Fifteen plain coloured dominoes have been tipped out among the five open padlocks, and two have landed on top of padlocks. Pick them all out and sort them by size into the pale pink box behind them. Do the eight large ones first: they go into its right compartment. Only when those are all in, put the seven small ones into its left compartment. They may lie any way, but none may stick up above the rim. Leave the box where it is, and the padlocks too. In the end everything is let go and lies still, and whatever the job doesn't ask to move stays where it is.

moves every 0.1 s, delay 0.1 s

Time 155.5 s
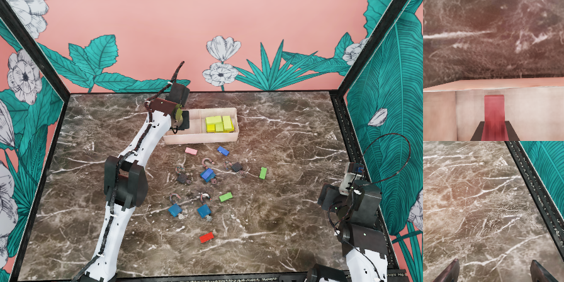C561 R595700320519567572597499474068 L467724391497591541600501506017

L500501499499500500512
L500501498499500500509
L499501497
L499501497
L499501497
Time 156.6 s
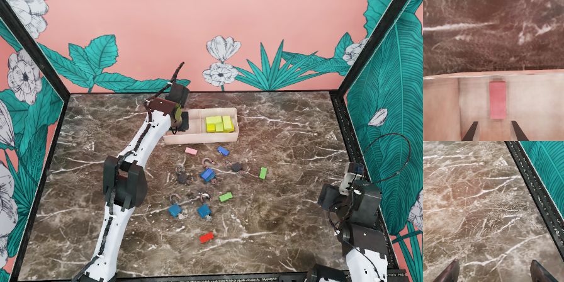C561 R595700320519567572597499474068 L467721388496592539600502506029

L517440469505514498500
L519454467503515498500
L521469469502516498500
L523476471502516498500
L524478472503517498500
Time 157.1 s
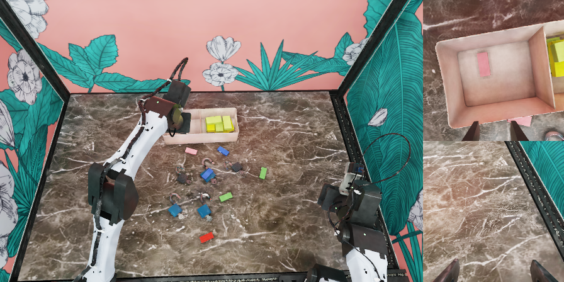C561 R595700320519567572597499474068 L472707376502592539600502492029

L526476473505518497500
L527476473506518496500
L528476474506518496500
L528479476506518496508
L528483476505518496508
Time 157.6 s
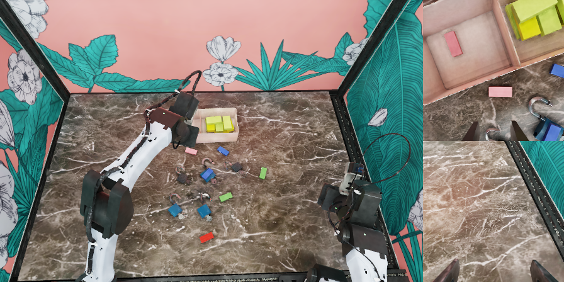C561 R595700320519567572597499474068 L480706364509593536596502472030

L527487475505518496508
L527488475505518496500
L528489475505517496507
L529488476505517495505
L529493476504516495500
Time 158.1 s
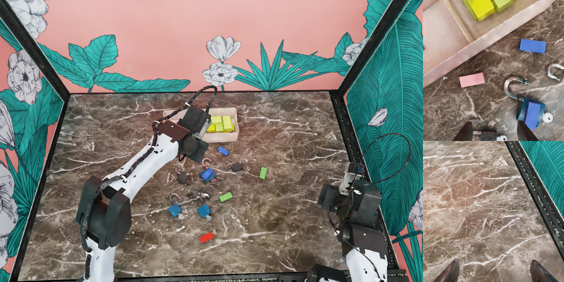C561 R595700320519567572597499474068 L488709354515593533588502453043

L528498477504515496500
L525502479503513496500
L522503483503511496500
L519501487503509496500
L515495493504506495500
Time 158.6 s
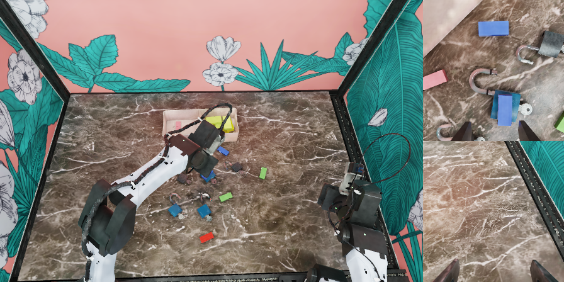C561 R595700320519567572597499474068 L497716344519594528580502440044

L511496497504504495500
L508498499503503496500
L506498500503503496500
L506498500502503496500
L505501500502503497500
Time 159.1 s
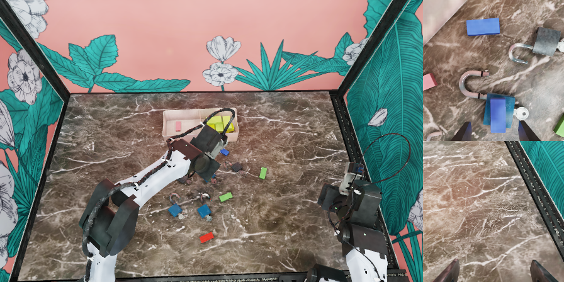C561 R595700320519567572597499474068 L498719343520594528579502438044

L505502500501502497500
L504504500501502497500
L504505499501502497500
L504504499501502498500
L504502500
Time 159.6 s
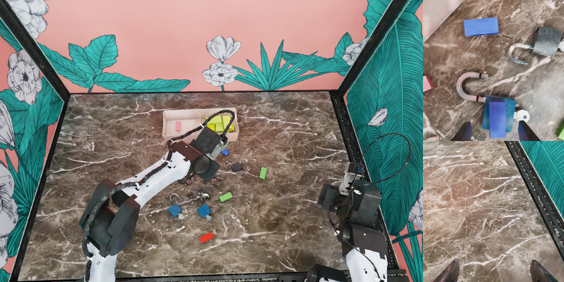C561 R595700320519567572597499474068 L498720343521593529578501438044

L504500500501502498500
L504500500
L504500500
L504500499
L503500499
L502501499
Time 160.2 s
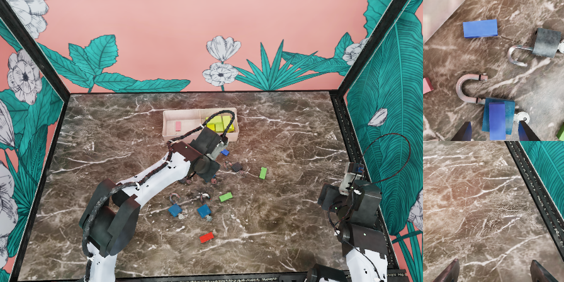C561 R595700320519567572597499474068 L499720344522593529578501437044

hold
hold
hold
hold
hold
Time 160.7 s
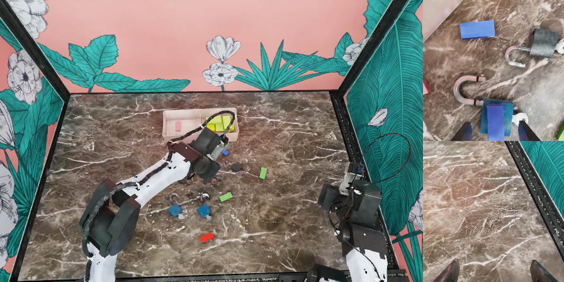C561 R595700320519567572597499474068 L499721344523593529577501436044

L500504500
L501507500500499500500
L501509500
L501508501
L501509501
L501511500
L501514500
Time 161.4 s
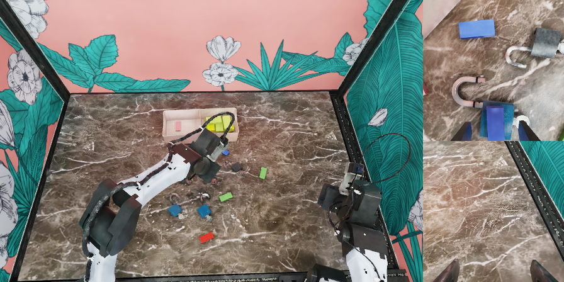C561 R595700320519567572597499474068 L499722344524592530577501436044

L500514500
L501511500
L501507500
L501505500
L501505500
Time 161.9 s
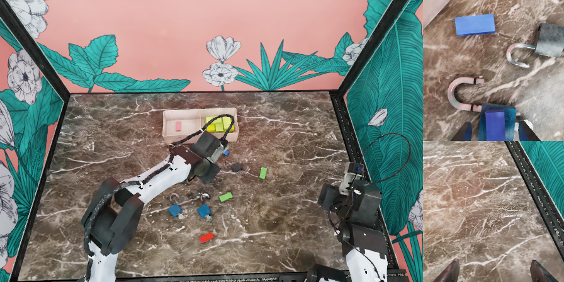C561 R595700320519567572597499474068 L499725344524592530577501436044

L500505500
L500505500
L500504499
L500503500
hold
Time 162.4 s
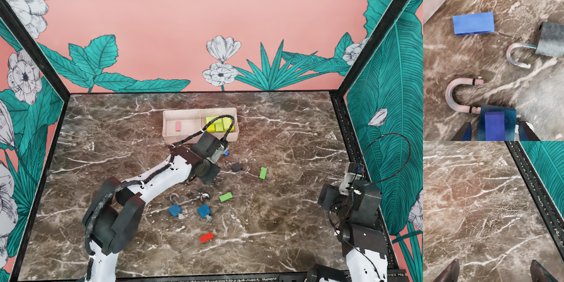C561 R595700320519567572597499474068 L499726344523593529577501436044

hold
hold
L500499501500499500463
L500499501500499500463
L500499501500499500482
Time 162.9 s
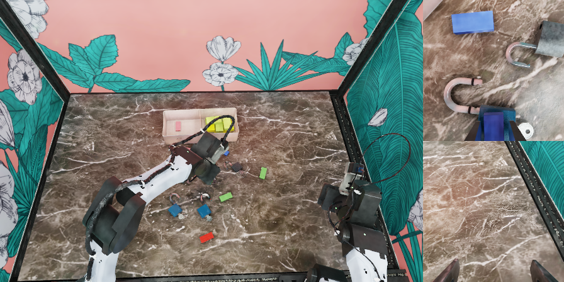C561 R595700320519567572597499474068 L499726343523593529577500437017

L500499501500500500491
L500499501500500500491
L500499500500500500491
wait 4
L503486504502500498490
L506474508504500497490
L507457509506500495490
L507443509507500494490
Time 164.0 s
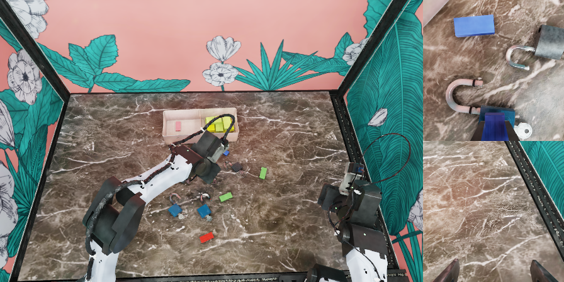C561 R595700320519567572597499474068 L500724344524592530578500437017

L498433511505496494490
L491423514505492494490
L485435522503489494490
L478454526499487496490
L474470527497487497490
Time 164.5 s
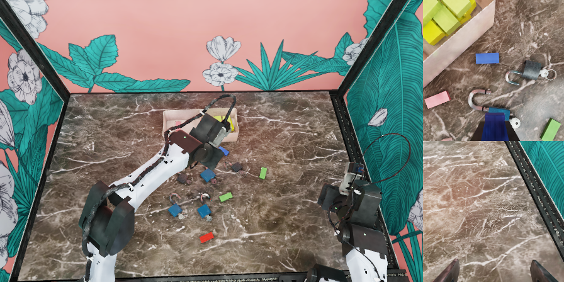C561 R595700320519567572597499474068 L500703352527589537582499443017

L475481527497488498490
L479492525496490498490
L481496526496490497490
L481495529497490496490
L481494531498489495490
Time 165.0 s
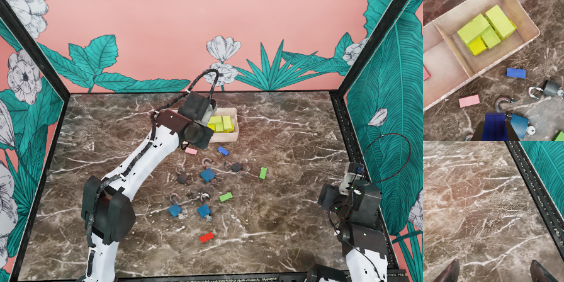C561 R595700320519567572597499474068 L492698364524589539590495456017

L482496531499489494490
L483498531499489494490
L484503531499489494490
L485505533499490494490
L485509532499490495490
